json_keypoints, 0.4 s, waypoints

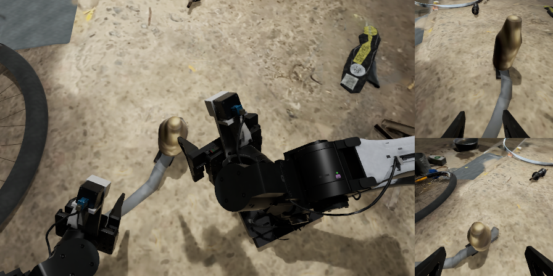R 172 -154 222, 86 19 -48, 21 -98 -2, 93. L 146 38 118, 66 -60 -45, -67 -74 -1, 45. Camera 2 4 715, 29 -29 -91, -39 -90 16
{"right": {"points": [69.6, -176.8, 279.5, 160.6, -98.3, 223.2, 184.1, -209.1, 220.6]}, "left": {"points": [66.4, 110.1, 171.5, 124.5, 14.4, 117.4, 167.8, 62.2, 118.0]}}

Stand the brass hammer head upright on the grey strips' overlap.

{"right": {"points": [69.7, -180.7, 278.4, 163.2, -105.8, 220.9, 184.3, -218.2, 222.3]}, "left": {"points": [66.0, 109.0, 172.3, 124.5, 13.5, 118.5, 167.6, 61.7, 118.6]}}
